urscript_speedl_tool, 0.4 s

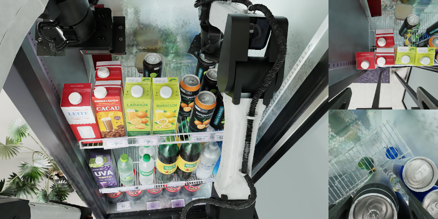R 189 509 624, 22 91 34, 87 -3 -50, 83. L -123 284 360, -4 87 50, 100 -1 9, 94. Camera 654, 5 79 62, 100 -6 0

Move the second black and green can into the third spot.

speedl(in_tool([0.013, 0.004, -0.030, 0.01, 0.01, 0.01]), a=5) # right
rq_move(28) # right
speedl(in_tool([0.000, 0.000, 0.000, 0.00, 0.00, 0.00]), a=5) # left
rq_move(0) # left
